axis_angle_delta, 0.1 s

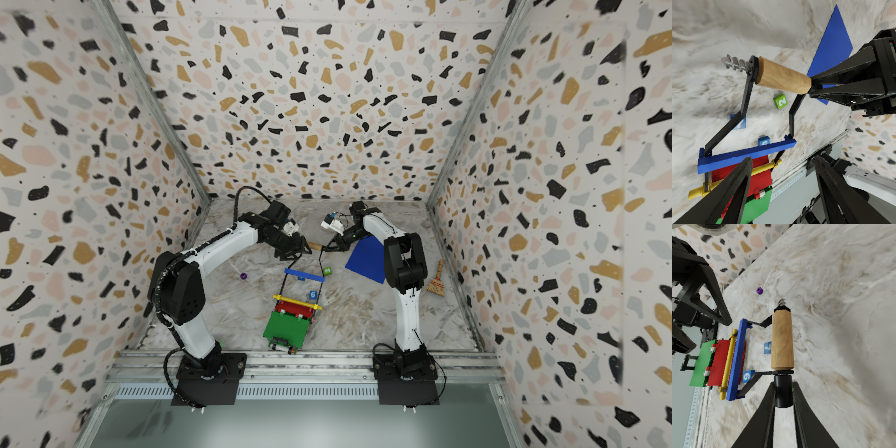R 386 -49 106, -15 79 -59, 84 -21 -50, 18. L 326 41 151, 6 -58 -81, 4 -81 58, 63. Camera -133 -52 872, 64 -3 -76, 0 -100 4

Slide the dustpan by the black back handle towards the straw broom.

right position: 0.0 0.0 0.0; rotation: -0.19 0.83 -0.52 0.1; gripper: 0.0
left position: -3.4 -1.1 1.8; rotation: 0.93 -0.33 0.13 6.3; gripper: 6.4
